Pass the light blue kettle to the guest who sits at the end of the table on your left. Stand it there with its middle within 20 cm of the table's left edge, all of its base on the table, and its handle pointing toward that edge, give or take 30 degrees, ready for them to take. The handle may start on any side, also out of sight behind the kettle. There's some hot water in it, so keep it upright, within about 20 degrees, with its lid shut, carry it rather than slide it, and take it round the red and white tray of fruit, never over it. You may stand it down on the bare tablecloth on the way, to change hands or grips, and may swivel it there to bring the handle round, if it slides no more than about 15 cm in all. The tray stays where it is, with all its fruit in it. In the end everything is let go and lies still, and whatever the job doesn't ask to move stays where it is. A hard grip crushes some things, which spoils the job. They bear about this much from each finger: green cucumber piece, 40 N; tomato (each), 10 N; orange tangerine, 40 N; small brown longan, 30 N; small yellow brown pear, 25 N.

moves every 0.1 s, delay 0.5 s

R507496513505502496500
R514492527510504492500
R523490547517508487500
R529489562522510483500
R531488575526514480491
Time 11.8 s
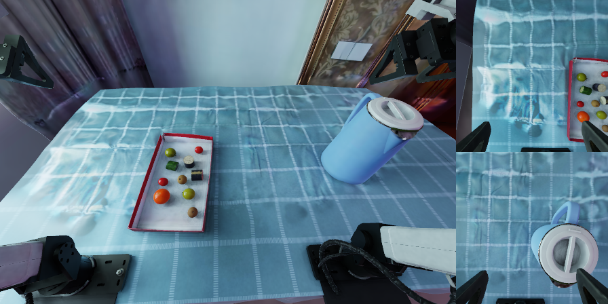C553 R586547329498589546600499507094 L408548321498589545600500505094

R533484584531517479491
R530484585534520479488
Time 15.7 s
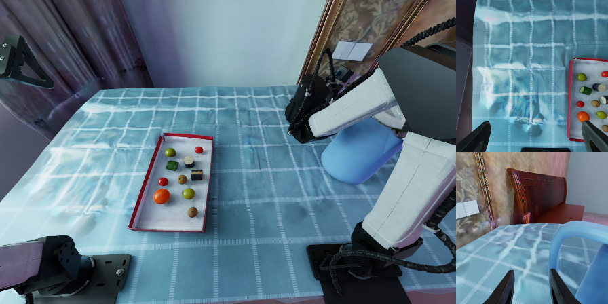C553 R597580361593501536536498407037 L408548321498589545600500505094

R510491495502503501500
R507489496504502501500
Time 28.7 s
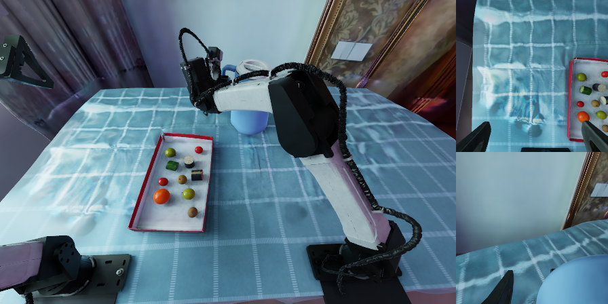C553 R501586400535519592594492466039 L408548321498589545600500505094

R502497479501504501500 L500497509505498500500
R501492467501505501500 L501494519510496501500
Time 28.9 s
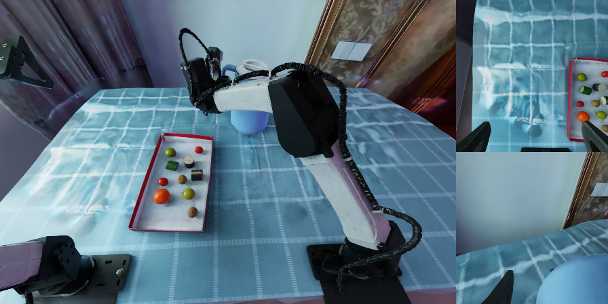C553 R501586400535519592594492466039 L408548321498589545600500505094

R497480451502505501500 L508492532517495501495
R494466440503505502500 L517489541523495501495
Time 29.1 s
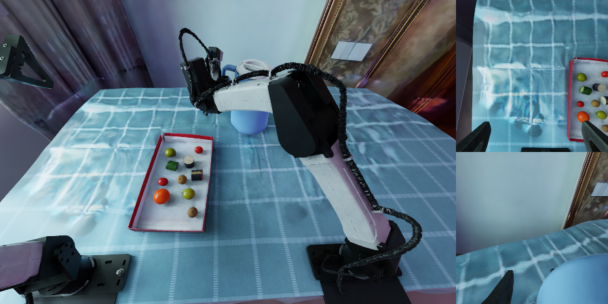C553 R501586400535519592594493466039 L408548321498589545600500505094

R492453435504502504500 L532485548529496500492
R492450434503499505500 L541481553535497499494
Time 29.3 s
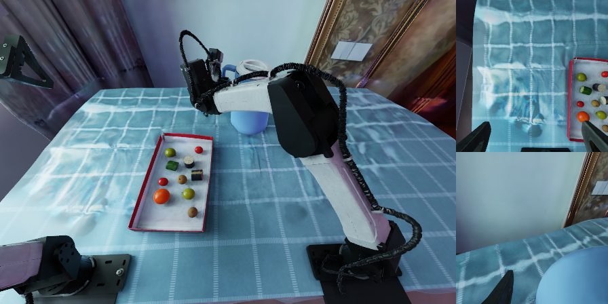C553 R501589399535520591594492466039 L408548321498589545600500505094

R499455442501493506500 L552482555537500497490
R505460451499489506500 L558482555538501495492
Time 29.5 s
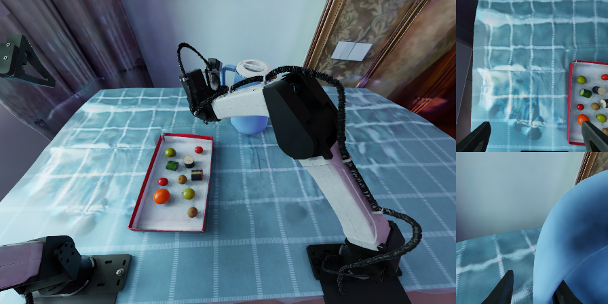C553 R500594394536522591593490465039 L409548324497588547600500506093

R518465463496483505500 L562482554538503494489
R524466473495477507500 L564481552537504492493
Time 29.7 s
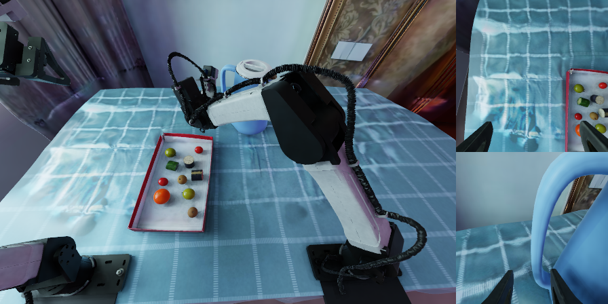C553 R497594384535523591594490467039 L413550329497585553600500506089

R538470479493473505500 L563480549537505491490
R546473485492470503500 L563481548535506490493
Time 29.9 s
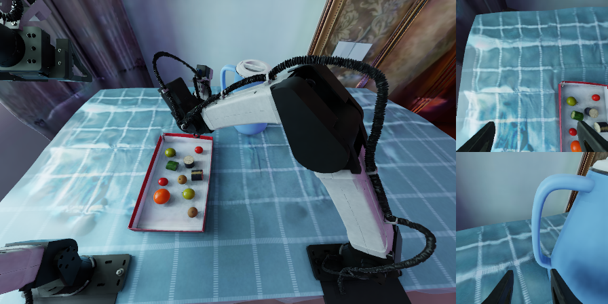C553 R493588374531523592595493470039 L421552335499578562600499502083

R555480488491470501500 L563487546533506489489
R556486487490468500500 L564488543532507489492
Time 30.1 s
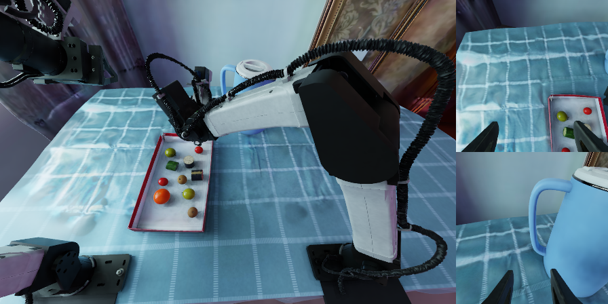C553 R494586365524526594597493477039 L432555342503570571600498497076

R556489486490469500500 L563489540531507488489
R556490485490470501500 L562490538529507488493
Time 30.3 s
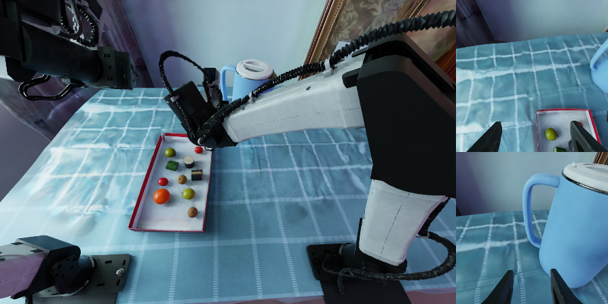C553 R499585359513532594599494488039 L443556348509560579600497491069

R555489488492476500500 L557497534525507490491
R555490489494480500500 L553504530521507492494
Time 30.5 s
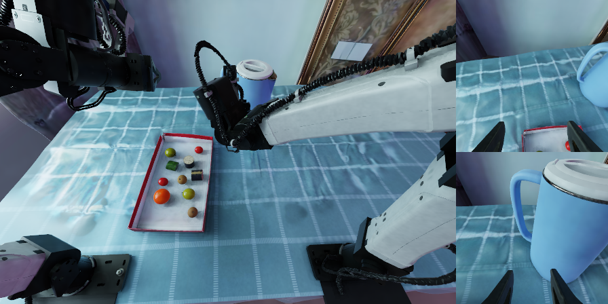C553 R510583356502538592600495500039 L454559354515550585599496485063

R547491493497487499500 L543509524516505494493
R543491495499492498500 L537509520512505496500
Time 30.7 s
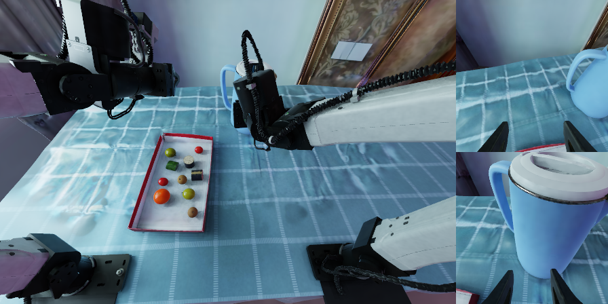C553 R522583355491544589599496512039 L464563360521541588598495479055

R533488498501498498500 L527502515509503497500
R528485500503502498500 L520496513506502498500
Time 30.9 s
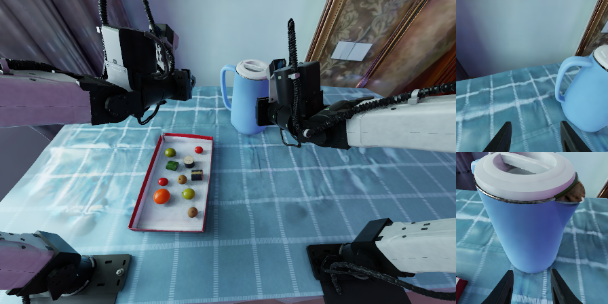C553 R534581355482548586598500520039 L474567365527533590596493473049

R517484499504502498500 L514486510507501498500
R509483499505500498500 L511482508507501498500
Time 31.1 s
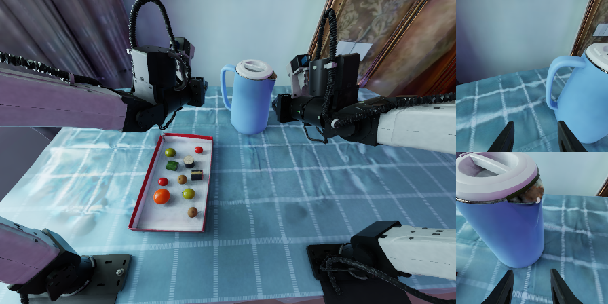C553 R545580356479551584597502524039 L482574369531529591595493469044

R503483498505499498500 L509482506507501498500
R503483498505498498500 L509482506507501498500
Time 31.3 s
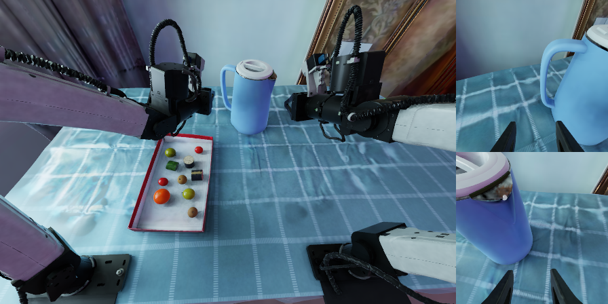C553 R553580357478552583597503524039 L487581371533529590594494467041

R503483498505498498500 L509482506507501498500
R503483498505498498500 L509482506507501498500
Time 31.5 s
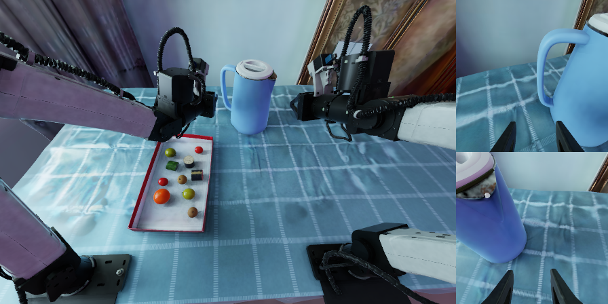C553 R557581357480553583598503521039 L488584372534530589594494467041

R502486498504499499500 L507484504506500498500
R501491499 L503490503504500498500
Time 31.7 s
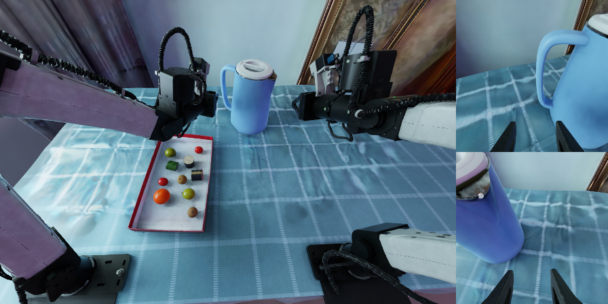C553 R558581357481553583598503521039 L489584373534530589594494467041

R500496500 L500495502
hold
R500498501
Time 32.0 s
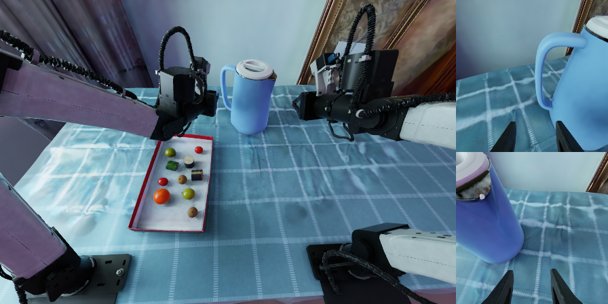C553 R558579357481552583598502521039 L490582373534528590594494466041

R500497501
R500497501
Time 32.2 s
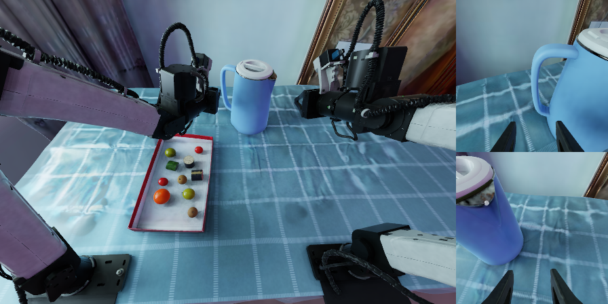C553 R559577357481550584598501522039 L491580374535525590594494465041

R500497501
R500497501
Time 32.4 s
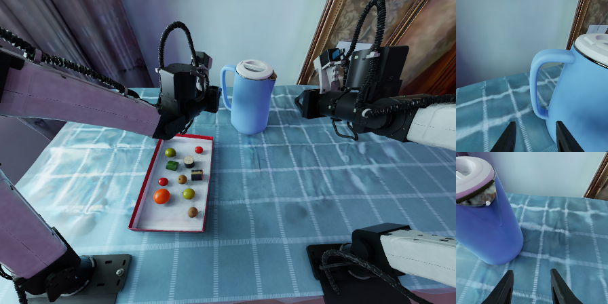C553 R559577356481550584597501522039 L491579374536523591593494465041

R500497501
R500497501
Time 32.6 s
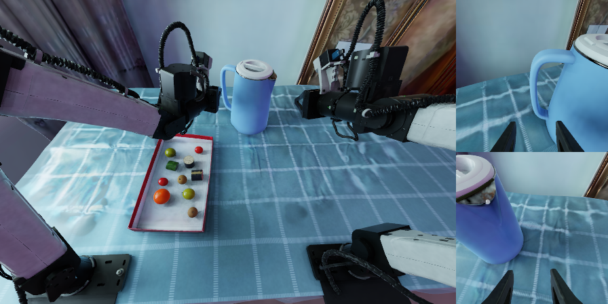C553 R559577356480550584597501522039 L491579374535523591593494465041

R500497501
R500498501
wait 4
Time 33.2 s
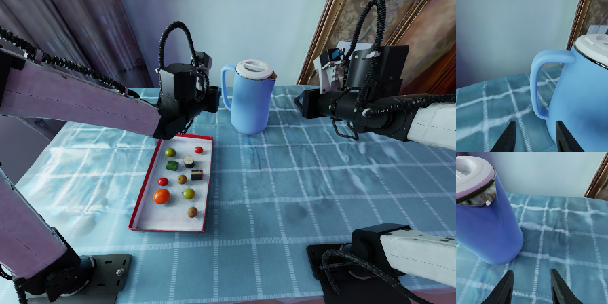C553 R559577356480550584597501522039 L491579374535523591594494465041

L503502502499502501500
L506504504498504501500
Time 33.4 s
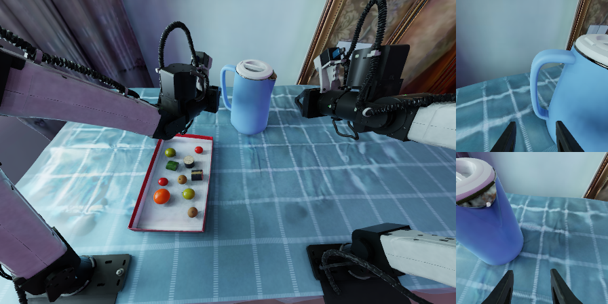C553 R559576357480550584597501522039 L491579374535523591594494465041

L510507511498506501500
L513512516496508502500
L514517526495508503500
L513519533495508504500
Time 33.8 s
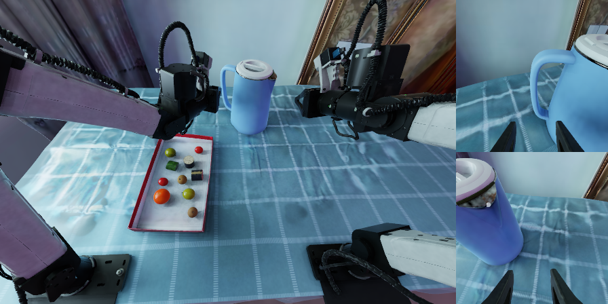C553 R559576357480550584597501522039 L491579374535523591594494465041

L514519536495506504500
L514521536495505504500
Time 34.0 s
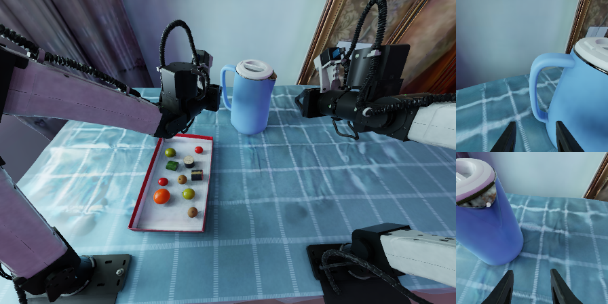C553 R559576357480550584597501522039 L492578375536522591593494465041

L513518531495504503500
L511517527496504502500
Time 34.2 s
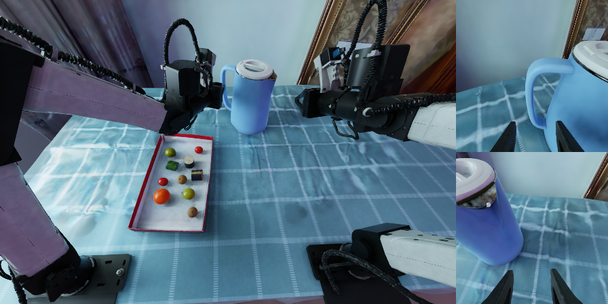C553 R559576357480550584597501522039 L494578379538522590593493463041

L507513518497503502500
L505510513498503501500
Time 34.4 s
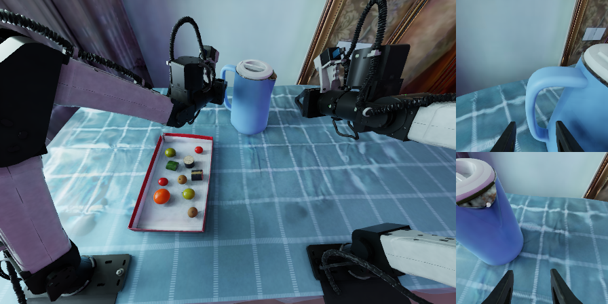C553 R559576357480550584597501522039 L496579386539522589592494461041

L502510505497503502500
L501509502497503502500
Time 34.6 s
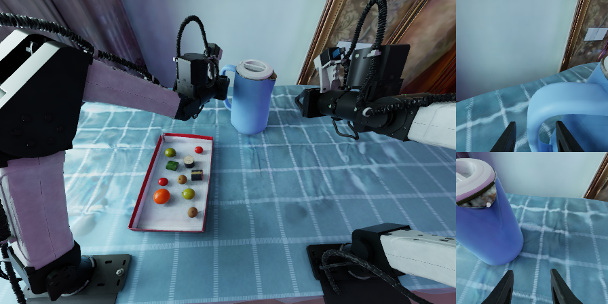C553 R559576357480550584597501522039 L499580393540522589592494461041

L500510499497503502500
L500511499496503502500
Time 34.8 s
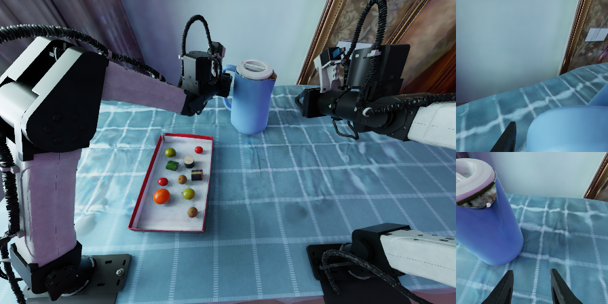C553 R559576357480550584597501522039 L501581398540521589592494460041

L500511499496503502500
L500511499497502502500
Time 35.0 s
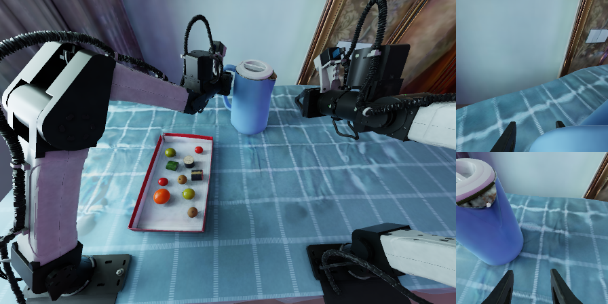C553 R559576357480550584597501522039 L501581400540520589592494460041

L500510499497502502500
L500508499498501502500
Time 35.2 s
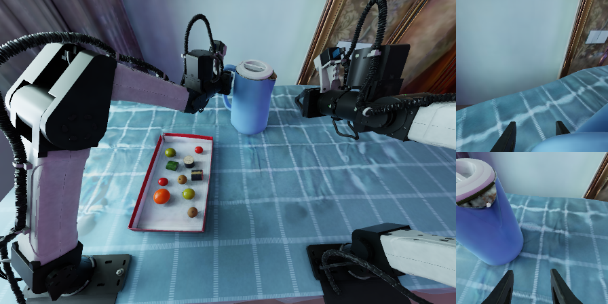C553 R559576357480550584597501522039 L501581400540520589592493460041

L501505499
L500502499
hold
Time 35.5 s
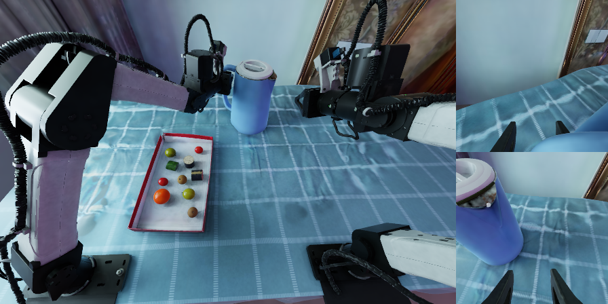C553 R559576357480550584597501522039 L501581400541521589591493460041

hold
hold
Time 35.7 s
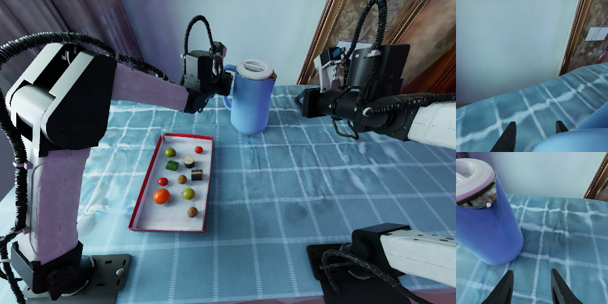C553 R559576357480550584597501522039 L501582400541522588591494459041

L500500500500500500460
L500500500500500500460
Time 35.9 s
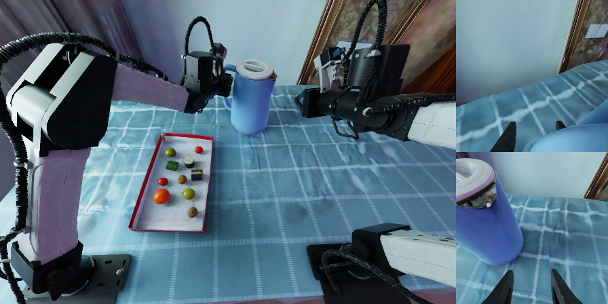C553 R559576357480550584597501522039 L501583400542524588591494459041

L500500500500500500483
L501498499500500498489
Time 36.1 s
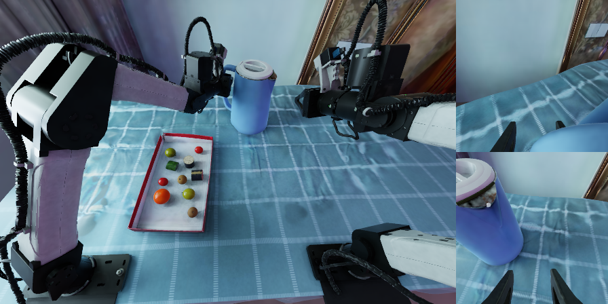C553 R559576357480550584597501522039 L501583400542524588591494459041

L501498499500500498489
L501499500500500498489
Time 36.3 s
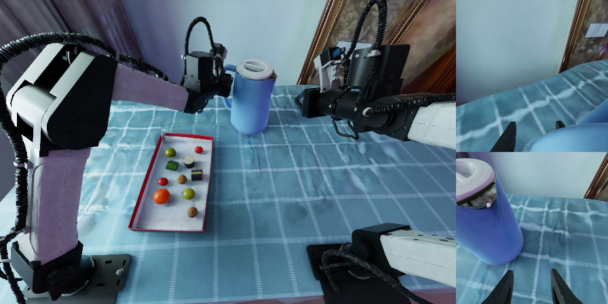C553 R559576357480550584597501522039 L501583400542524588591494459029

L503486501503500493490
L504472502506500489490
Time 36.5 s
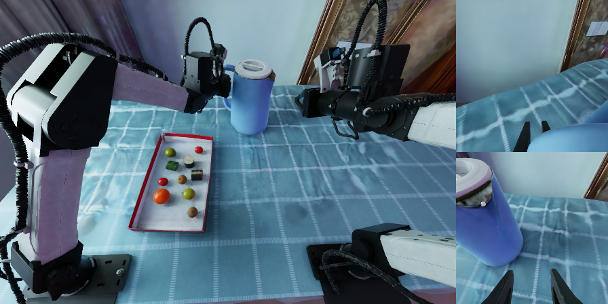C553 R559576357480550584597501522039 L501584400541524588591496459012

L505454502510501484490
L506435502514501478490
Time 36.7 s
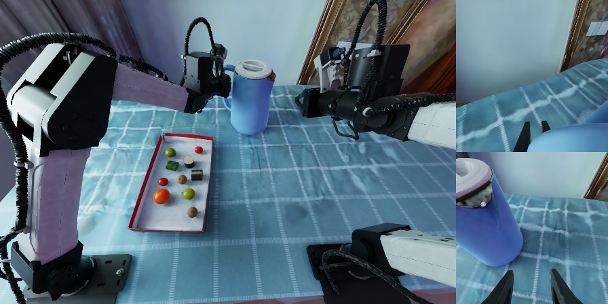C553 R559576357480550584597501522039 L501584400541524588591496458012

L506418501516501476490
L506401500517502474490
L503390500517502476490
L500379500518503478490
L488371504520502479490
L475363508523502478490
L453361514525499479490
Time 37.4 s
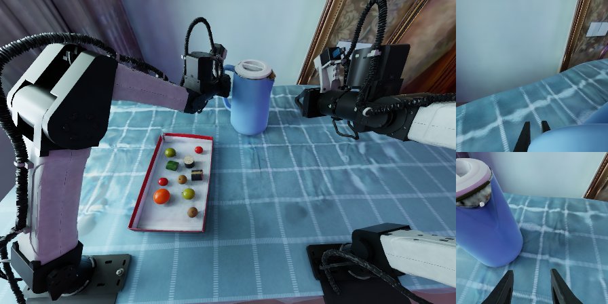C553 R559576357480550584597501522040 L501584400541524588591495459012

L436358519528497479490
L422359520529494481490
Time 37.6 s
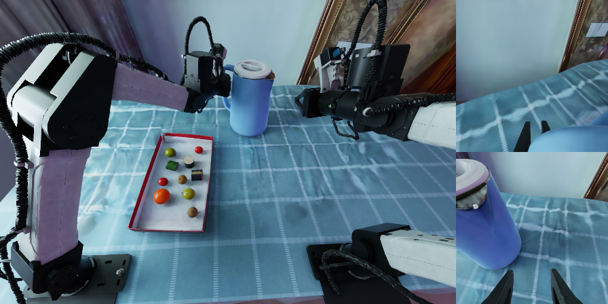C553 R559576357480550584597501522040 L501584400542525587591493459012

L417361519530493483490
L419364512531494485490
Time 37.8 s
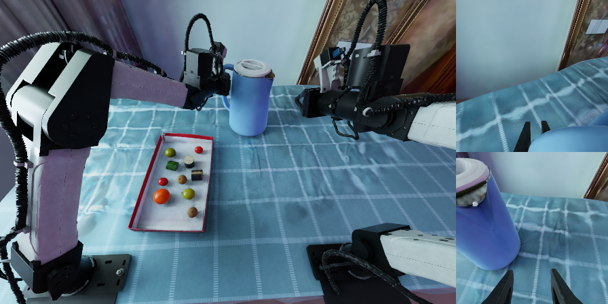C553 R559576357480550584597501522040 L501584401543528586590493458012

L425368505531496487490
L430372498530498489490
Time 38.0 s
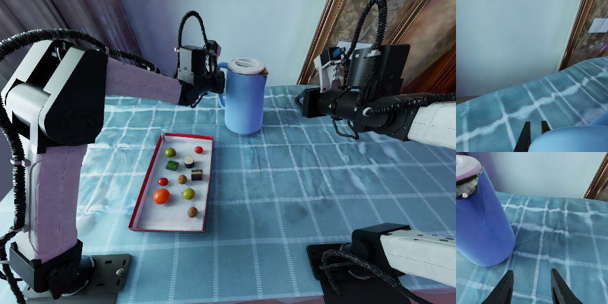C553 R559576357480550584597501522040 L494584404542530586591491459012

L432378494530498490490
L431382489529498492490
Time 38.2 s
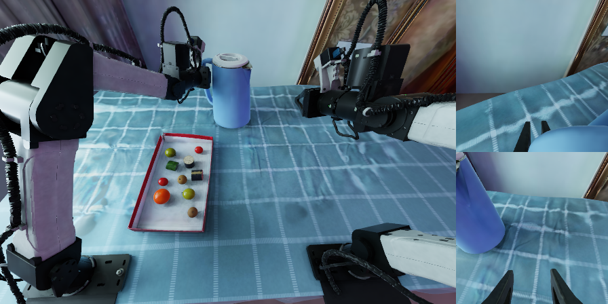C553 R559576357480550584597501522040 L479583410536530588593490465012

L429386487529498493490
L429387483529498495490
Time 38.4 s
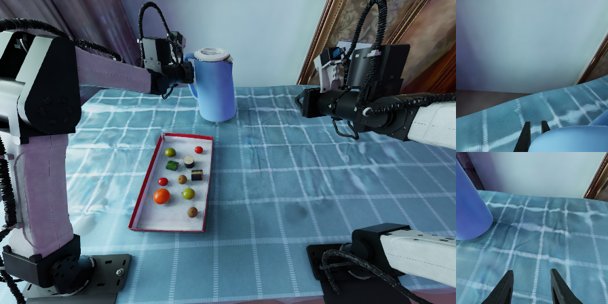C553 R559576357480550584597501522040 L463582414530529591595490472012

L429386481529498496490
L431386476529498498490
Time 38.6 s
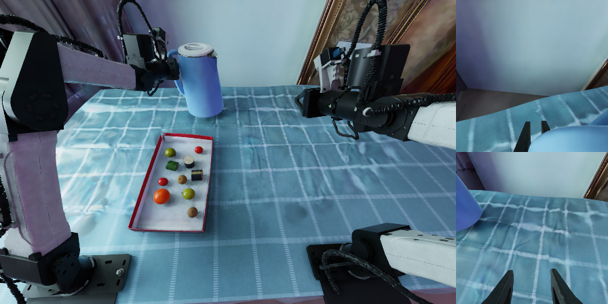C553 R559576357480550584597501522040 L449580416525529592597490477012

L434386474529498499490
L437389469529499501490
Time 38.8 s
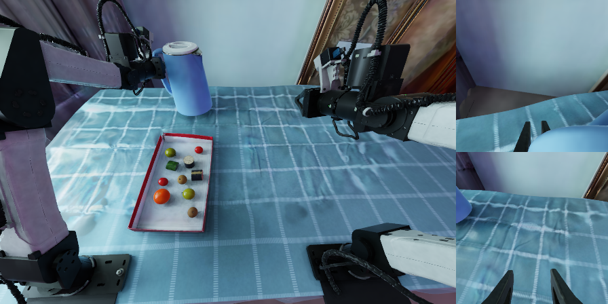C553 R559576357480550584597501522040 L436581416521529593598489481012

L439392467528499502490
L441397463527500503490
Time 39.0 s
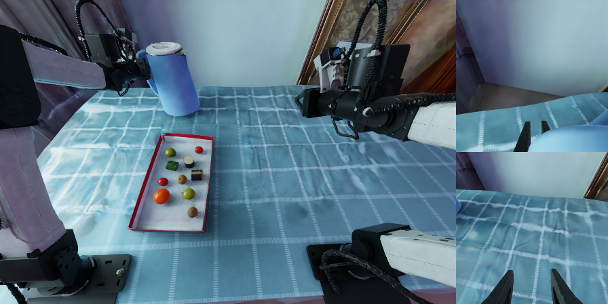C553 R559576357480550584597501522040 L421582415517530594598489486012

L442399462526500504490
L443399459526500505490
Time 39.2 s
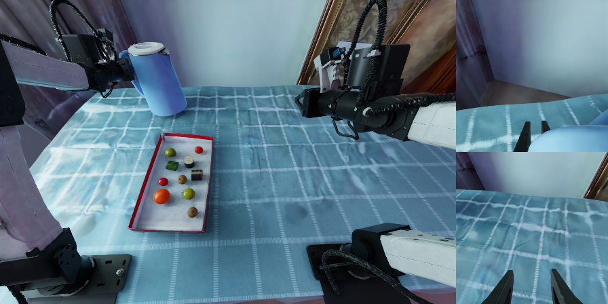C553 R559576357480550584597501522040 L407582412511531594599489492012

L444400457525499507490
L450401457525499508490
